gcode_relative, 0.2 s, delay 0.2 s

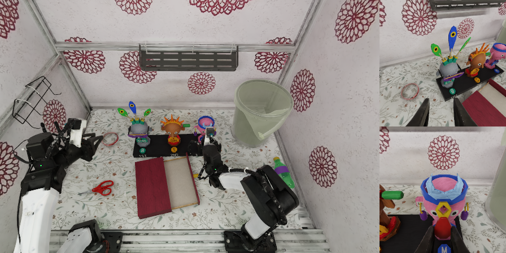R 404 -150 160, 98 3 -19, 3 -100 -1, 20. L 298 286 306, 87 -37 -34, -39 -92 1, 30. Camera -134 -58 887, 64 -1 -77, -1 -100 1

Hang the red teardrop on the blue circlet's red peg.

T1 G91 G1 X1.9 Y-0.3 Z-1.5 A0.6 B1.0 C0.3 S8.0
T2 G91 G1 X0.0 Y0.0 Z0.0 A0.0 B0.0 C0.0 S30.1
